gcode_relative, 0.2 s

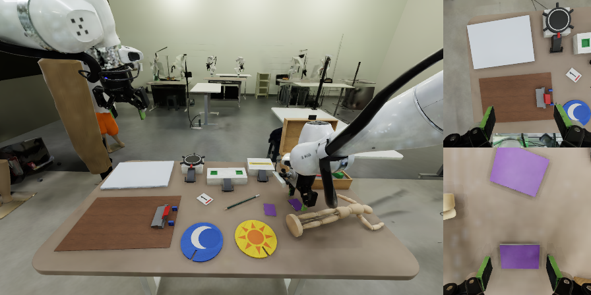R 464 -308 17, -1 0 -100, 97 26 -1, 78. L 477 312 363, 26 1 -97, 2 -100 0, 82. Camera -87 5 555, 89 0 -46, 1 -100 1

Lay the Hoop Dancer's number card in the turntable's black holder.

T1 G91 G1 X0.4 Y0.2 Z-5.6 A0.0 B0.0 C0.0 S77.8
